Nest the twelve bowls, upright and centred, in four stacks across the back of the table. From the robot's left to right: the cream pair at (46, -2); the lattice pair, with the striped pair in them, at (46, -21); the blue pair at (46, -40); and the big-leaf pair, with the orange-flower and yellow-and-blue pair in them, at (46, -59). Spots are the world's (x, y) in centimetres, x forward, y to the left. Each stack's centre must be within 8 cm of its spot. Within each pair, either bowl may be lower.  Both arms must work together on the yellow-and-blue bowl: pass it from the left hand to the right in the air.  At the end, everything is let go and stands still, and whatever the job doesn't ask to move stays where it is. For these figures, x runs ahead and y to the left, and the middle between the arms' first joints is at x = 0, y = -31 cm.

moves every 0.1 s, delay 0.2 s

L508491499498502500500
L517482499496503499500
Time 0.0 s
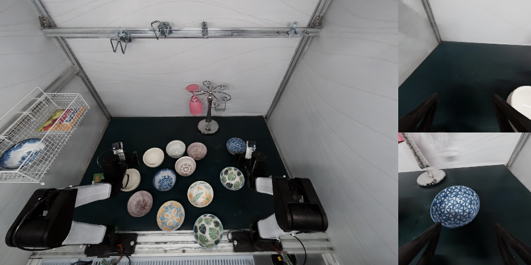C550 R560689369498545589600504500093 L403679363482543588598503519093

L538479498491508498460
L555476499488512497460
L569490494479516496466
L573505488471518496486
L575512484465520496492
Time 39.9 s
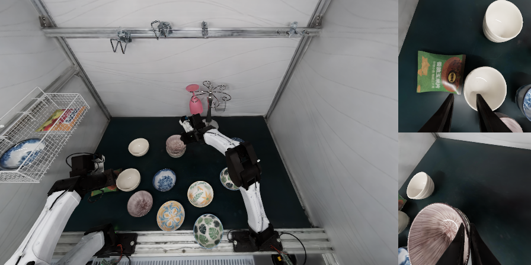C550 R471684387439570537572530562019 L399675327497590544595489529040

R513455490499500499500 L501527508
R522453475498501499500 L501522510503500501500
R545471456494501496513 L500512513505500501500
R562483448493502495513 L501507513505500501500
R578496456493503495507 L501503511504500501460
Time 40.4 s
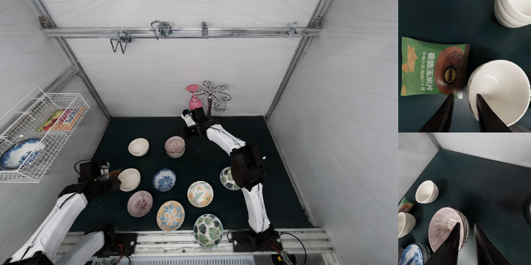C550 R475672387439569540574530561030 L399686325497591541595489530040

R583505465493504495500 L501501509504500501460
R582514473492503495500 L500499507503500501483
R579520475492501495500 L500500505502500500495
R576522479491500496500 L501500505502500500495
R576523481491500496500 L501500505502500500495
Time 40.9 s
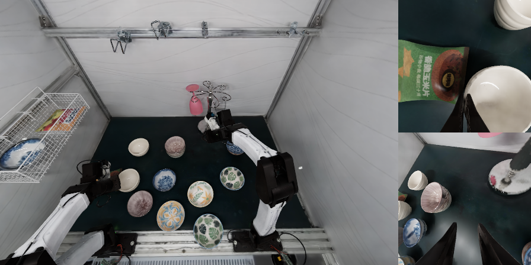C550 R509671378449575543582528550039 L399688326497590543595489530006

R574517486492499497500 L501493507
R571516488492498497500 L501485508
R567516496491498498500 L501468522501503500495
R564516506491497499500 L501450537501505500495
R551515513491496500500 L501440558503508500495
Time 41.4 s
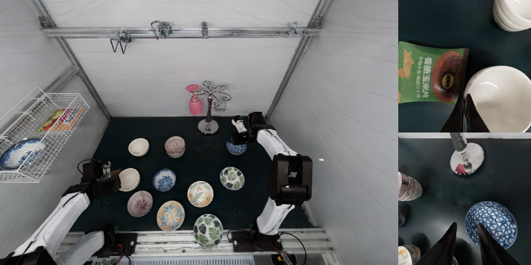C550 R546676379459580544589524539039 L399687327496590543595490530006

R538514514491495501500 L502439568504511500495
R517511509491494503500 L504455562502512499495
R502509504492494504500 L507468554501512498495
R491508494492494505500 L508480537500510498495
R488508488492495505500 L509486527501508498495
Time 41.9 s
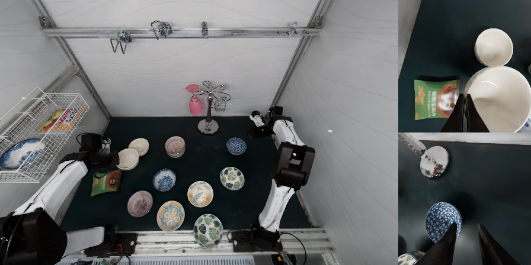C550 R571679391465583543592520535039 L398670350498590544597491523006

R486508486493495505500 L508488515502506498495
R486507487494496505500 L507487509502505498495
R486507489494496505500 L506486507503504498495
R486507489494496505500 L505485507503504498495
R489507490495497504500 L505486508503504498495
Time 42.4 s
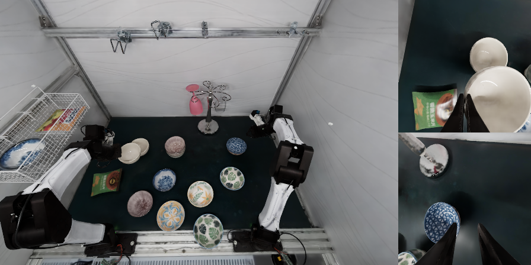C550 R571679391464584541591521536039 L398669357500591542598492519006

R492505493496498503500 L505486508503504498495
R494502496 L505488507504503498495
R496502498 L504494503502502499495
R497501500 L502498500
hold
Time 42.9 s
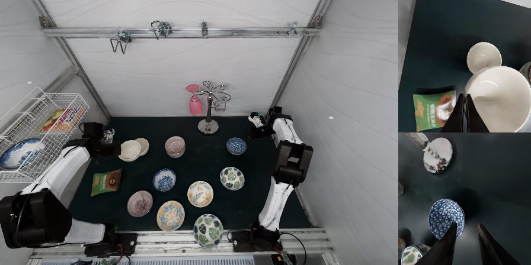C550 R568681388460584536589527537039 L399666359502590544598490516006

hold
hold
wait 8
R499509502 L500499509
R496518503 L500500518499500499495
R492533501 L499505540497500499495
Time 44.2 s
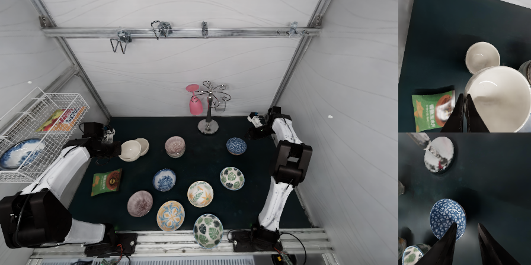C550 R568681388459584535589527538039 L400666359503590544598489515006

R489546496 L499514557494500498495
R490543495 L501532551493499498495
R495531499 L501544536494499498495
R500515504503502499500 L502545513495498498495
R502507504503502499500 L500538508498498499495
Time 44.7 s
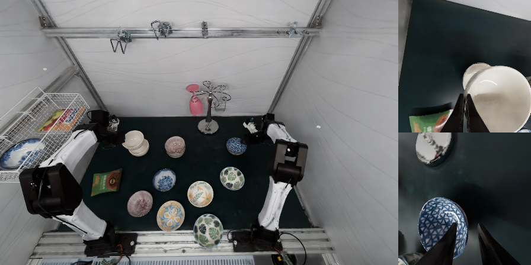C550 R564693386458585533588529538039 L399668376504590543598489514006

R502505502501502499493 L500530505
R502504499500501499493 L500528503
R501505497499501499491 L500524501
R501505497499501499495 L500521500
R501505497 L500519499497499499495
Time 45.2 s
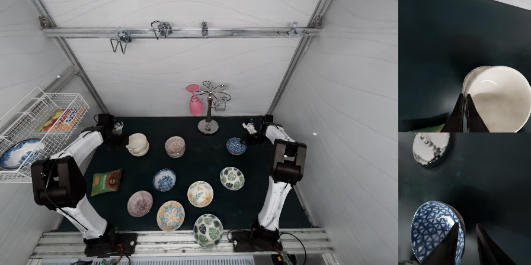C550 R564694388458583536588527539032 L399676379504591542598489514006

R501502498 L500518498497499499495
L501518497497499499495
L501516497497499499495
R500499499500500500495 L500510498
R500499499500500500495 L500503500
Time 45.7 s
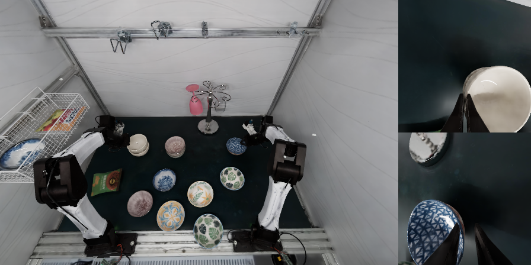C550 R564696388459584536589527538028 L399679379504591541598489515006

hold
R500498500
R500498500
R500498500
R500498500500500500495
R500498500500500500495
R500498500
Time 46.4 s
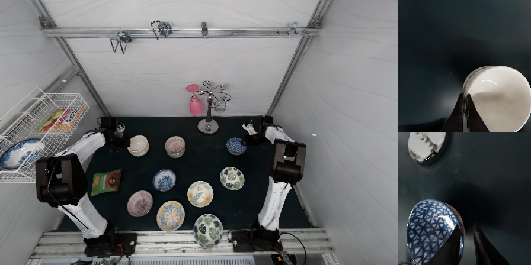C550 R564696388459584535589527538023 L400681379505592540598488515006

R500498500
R501498500
hold
R500498500501500500481
R500498500501500500481
R501498501501500500494
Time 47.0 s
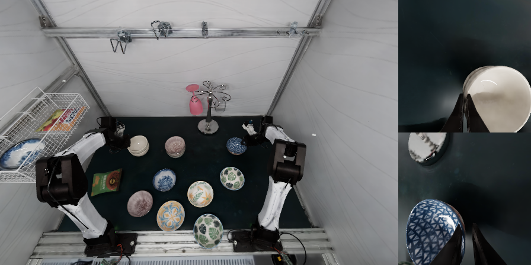C550 R564696387459584535589527538013 L400681379505592540598488515006

R502499501501500499495
R500487501501500499495
R498475500
R483464498501504499495
R467453497501509500495
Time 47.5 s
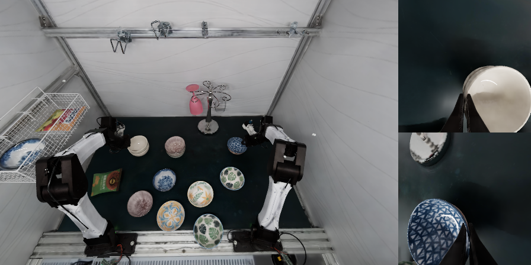C550 R563696387459584535589528537006 L400681379505592540598488515006

R447453495503515501495
R436462491503521502495
R443483492502522503495
R456497500503522503495
R475502509504519503495
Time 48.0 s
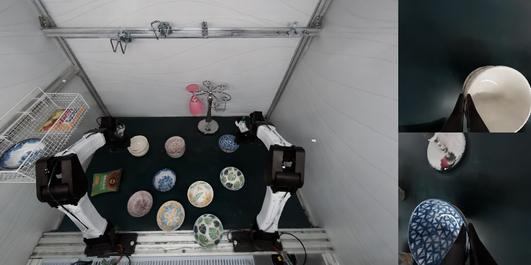C550 R547685382466586537593525528006 L400681379505592540598488515006

R486499513506516502495
R494490516507511502495
R497485516508507502495
R496484514508503502495
R496485512507502502495
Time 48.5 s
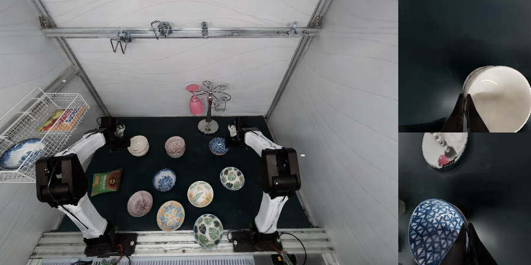C550 R537690380473588539596525510006 L400681379505592540598488515006

R495485511507501502495
R495485510507501502495
R496486509506500502495
R497488507505500502495
R498493504503500501495
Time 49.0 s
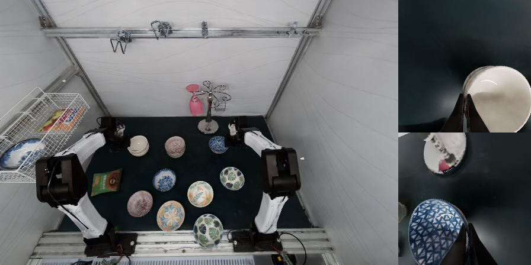C550 R537688382474586543596525509006 L400681379505592540598488515006

R499497502
hold
hold
hold
R491500499 L500500500500500500523
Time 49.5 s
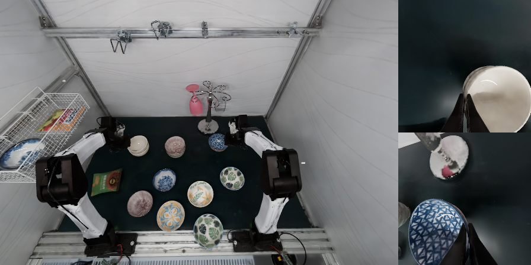C550 R536686384473585546596525509006 L400681379505592540598488515006

R484500499 L500500500500500500523
R466502498502499502495 L499487500500500500517
R453503498503500502495 L498474499
R454509499503501501495 L503455494
R460514500503503500495 L508442489500501501500
R480520503502505500495 L529457472499504504513
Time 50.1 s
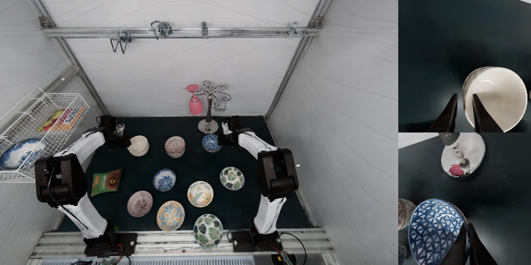C550 R524686382470583546595527513006 L399678380505591540598488515027

R494528505500506499495 L550479457497507506513
R503530505499505498495 L565504446495510508508
R505530505499504497495 L565518444494510510500
R506527504498503497522 L558523449496509513500
R506523503498503497522 L553521454499508514500
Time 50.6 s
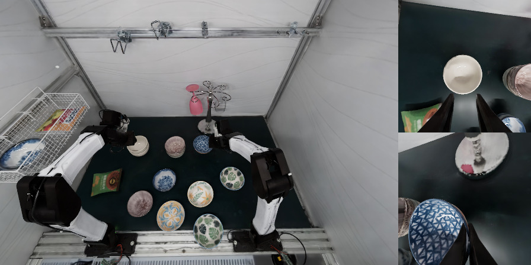C550 R514688382468581550595529514006 L417662369505589545600493504039

R505521503498502497517 L553520458501507514500
R506523499496502497500 L553521460503507514500
R509510497494502496500 L552519461503506515500
R512496496494502496500 L551517461503506515500
R515479488494499496500 L549513462504504514500
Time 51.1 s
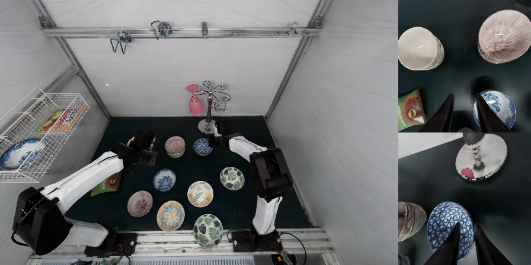C550 R514688384468578553594530514027 L445670348500590544598508483040

R517463482495497497500 L545517461502503515500
R515465457495491497513 L536519466501500514500
R511472436496485498513 L530515473501498512500
R505489417494478498507 L518510483501496509500
R502505409492473497500 L509508489501495508500
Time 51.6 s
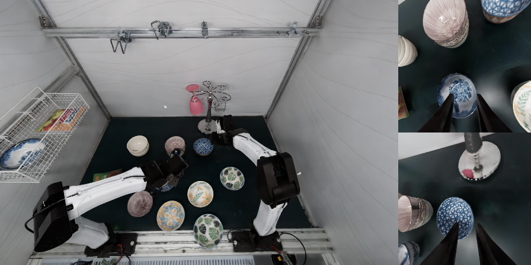C550 R516677378466579551594529516036 L470674330497588548593521469040

R499511410491470497500 L499507495501495507500
R497511410492468497500 L494506498500496507500
R496510408493466498500 L492506500500497507500
R495511406493465499500 L493506500500498507500
R496513405492465499500 L493506500500499507500
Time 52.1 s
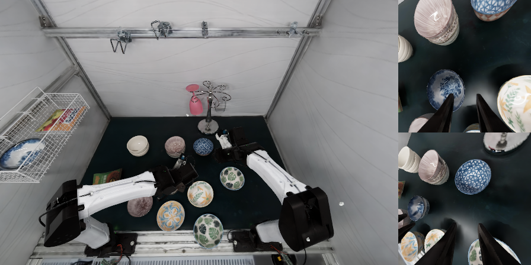C550 R518672347453580538585529543040 L476675326494587549594522472040

R496515405491466498500 L493506500499499507500
R497518406491468498500 L494506499499499507500
R499519407491471498500 L496504499499500505500
R501521417491477498500 L497501499
R503521428491482498500
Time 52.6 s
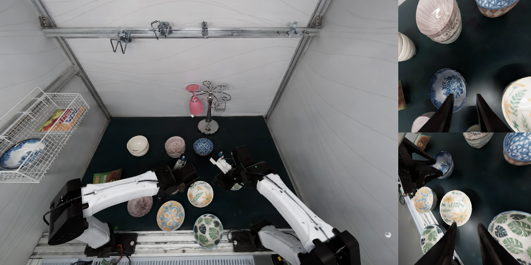C550 R516673314443580516562529573040 L474677327489587549593527473040

R504522446491488497500
R505522459491493497500
R505517474492497497500
R505513483493499497500
R504509489493500497500
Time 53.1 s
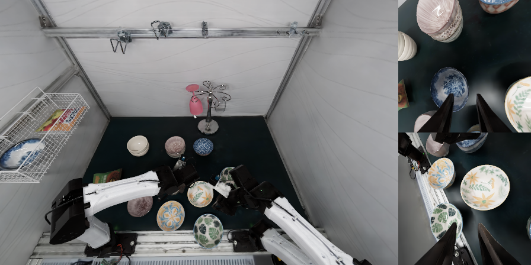C550 R516678293440580503546531583040 L474677326487586549592529473040

R504509490493500496500
R505509490494500496500
R505508491494500497500
R505508492495500497500
R504506494496500497500
